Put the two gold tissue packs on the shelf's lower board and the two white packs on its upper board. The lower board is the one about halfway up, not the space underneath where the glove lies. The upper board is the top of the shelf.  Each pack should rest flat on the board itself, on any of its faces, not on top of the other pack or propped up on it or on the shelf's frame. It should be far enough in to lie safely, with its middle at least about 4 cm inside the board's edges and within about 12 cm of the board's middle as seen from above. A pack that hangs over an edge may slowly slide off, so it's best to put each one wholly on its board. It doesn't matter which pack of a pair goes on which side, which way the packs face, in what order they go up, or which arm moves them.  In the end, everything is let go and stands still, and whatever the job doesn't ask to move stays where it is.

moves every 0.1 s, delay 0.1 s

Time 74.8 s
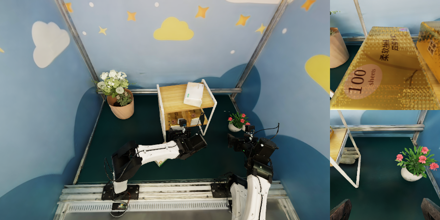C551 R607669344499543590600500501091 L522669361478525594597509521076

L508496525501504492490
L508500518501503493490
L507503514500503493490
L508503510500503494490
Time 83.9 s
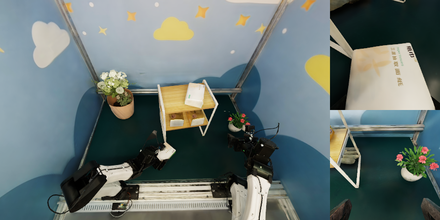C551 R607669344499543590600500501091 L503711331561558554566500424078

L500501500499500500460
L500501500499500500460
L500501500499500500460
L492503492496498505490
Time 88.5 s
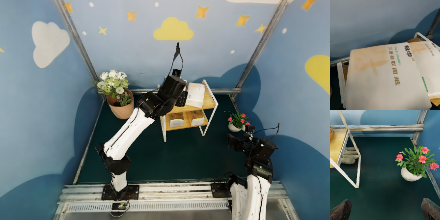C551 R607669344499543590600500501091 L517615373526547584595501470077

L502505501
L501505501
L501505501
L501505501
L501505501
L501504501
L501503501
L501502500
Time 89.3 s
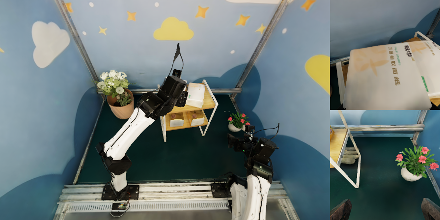C551 R607669344499543590600500501091 L517615373526548584595501470077

L501502500
L503507508498500501490
L506512515497501501490
L508518522496501502490
L509523524496501502490
L509522520496501502490
L508519515497501502490
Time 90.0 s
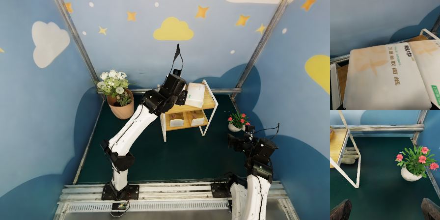C551 R607669344499543590600500501091 L518621379525551582596501471077

L507516511498501502490
L507515509498501502490
L506513507
L505510505
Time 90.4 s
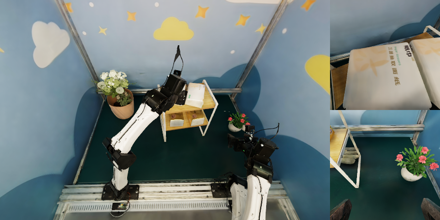C551 R607669344499543590600500501091 L519624381524553581596500471077

L504509504
L504508504
L504507504
L503506504
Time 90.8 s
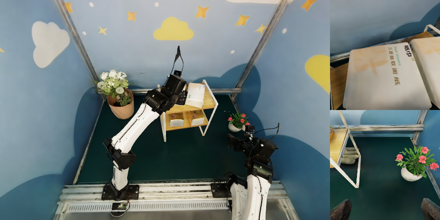C551 R607669344499543590600500501091 L519625382525553581596500471077

L503506503
L502503502
hold
hold
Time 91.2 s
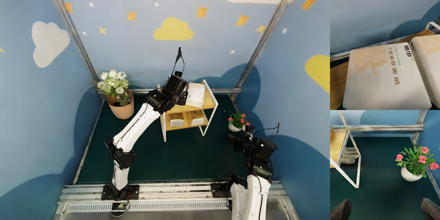C551 R607669344499543590600500501091 L520626382524554580596501471077

hold
hold
L500499500500500500516
L500498500500500500516
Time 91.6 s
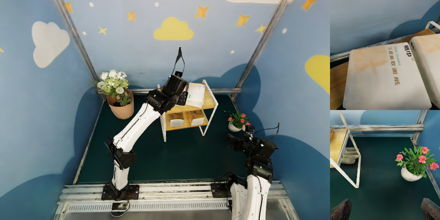C551 R607669344499543590600500501091 L520627382524554580595502470078

L500498500500500499514
hold
L499504499
L499505499
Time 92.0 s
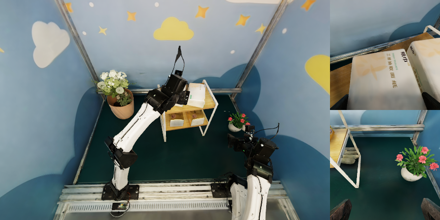C551 R607669344499543590600500501091 L520625383525553581595501470091

L499495499502500500500
L498485500506500499500
L497478497509499498500
L495471493511499498500
L489467483511498497500
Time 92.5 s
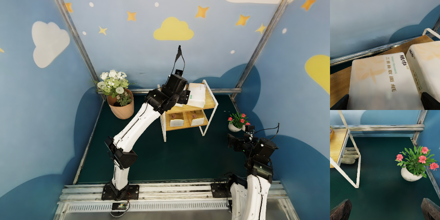C551 R607669344499543590600500501091 L521624384525550583595502470091

L485462475510497497500
L481463460509497497500
L478467452507497498500
L475477445504498499500
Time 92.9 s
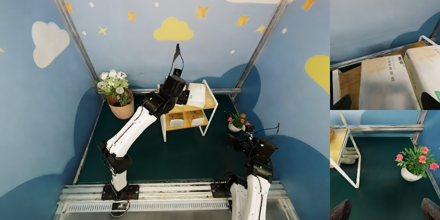C551 R607669344499543590600500501091 L518616375525543587596503471091

L474482443502498499500
L476490447
L478495453498497500500
L482500464498498501500
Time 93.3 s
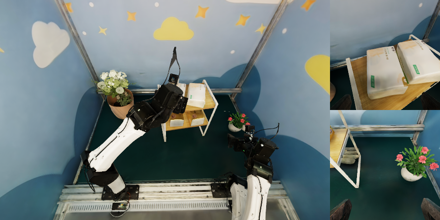C551 R607669344499543590600500501091 L514609360528540588595502469091

L485503471498498501500
L487504482498498501500
L489503489498497501500
L490502493499497501500
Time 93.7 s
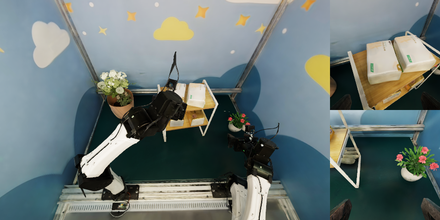C551 R607669344499543590600500501091 L512609352528541587595502469091

L491501494
L492500494
L493500494
L493500495
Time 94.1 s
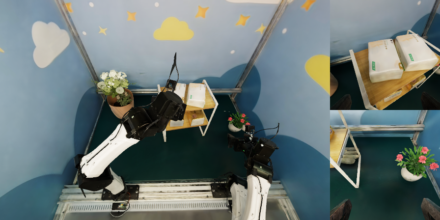C551 R607669344499543590600500501091 L511610352527541587595502470091

L494499496
L496500498
hold
L501502500
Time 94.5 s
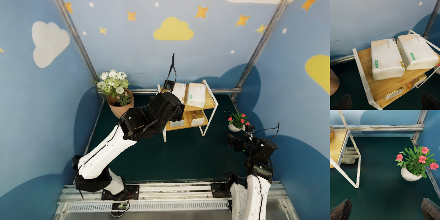C551 R607669344499543590600500501091 L509609351526541588596502471091

L502502501
hold
hold
hold
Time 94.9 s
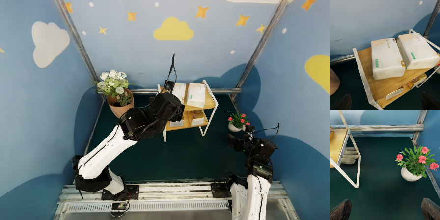C551 R607669344499543590600500501091 L509609351526541588596502471091

hold
hold
hold
hold
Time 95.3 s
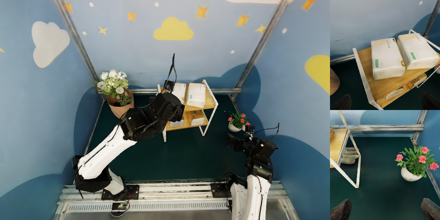C551 R607669344499543590600500501091 L509609351526541588596502471091

hold
hold
hold
hold
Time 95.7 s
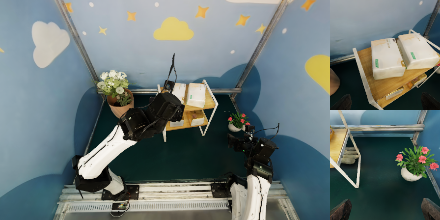C551 R607669344499543590600500501091 L509609351526541588596502471091

hold
hold
hold
hold
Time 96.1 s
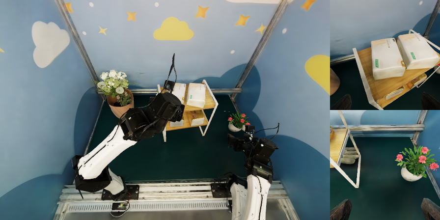C551 R607669344499543590600500501091 L509609351526541588596502471091

done
